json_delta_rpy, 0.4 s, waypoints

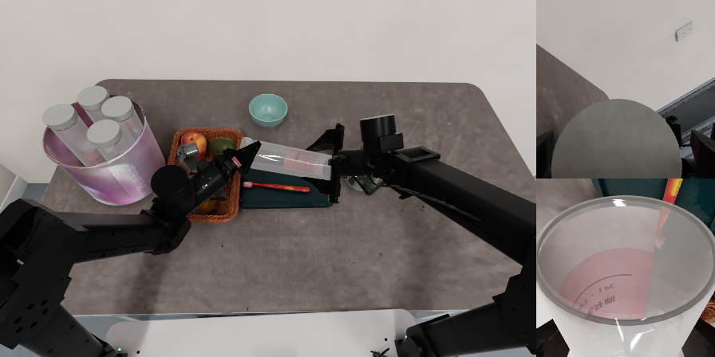R 386 -114 154, 40 69 -60, -89 15 -42, 61. L 389 20 207, 66 -75 6, -43 -32 84, 86. Camera 12 8 700, 53 -4 -85, -5 -100 2

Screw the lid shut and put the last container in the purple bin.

{"right": {"position": {"x": -0.1, "y": 0.1, "z": 0.1}, "rotation": {"roll": 0.1, "pitch": 0.1, "yaw": 0.0}, "grip": 0.22}, "left": {"position": {"x": 2.8, "y": 2.8, "z": 1.3}, "rotation": {"roll": -1.6, "pitch": -0.2, "yaw": 3.7}, "grip": 0.37}}
